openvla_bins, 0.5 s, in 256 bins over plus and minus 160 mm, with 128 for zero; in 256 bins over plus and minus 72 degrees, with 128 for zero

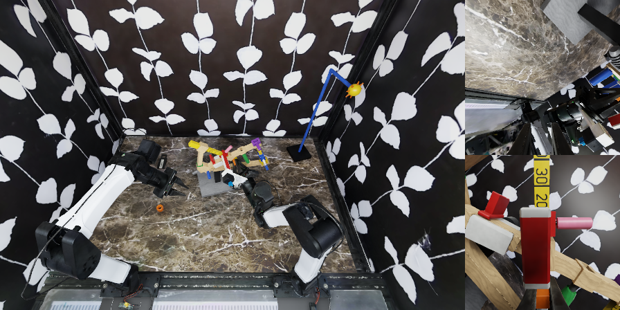R 15 33 850, -45 -79 43, 63 -61 -47, 11. L -178 130 767, 65 46 60, 44 -88 20, 21. Camera 892, 1 -64 -77

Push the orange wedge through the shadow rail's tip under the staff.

126 126 127 129 127 127 0 128 128 128 128 128 128 59
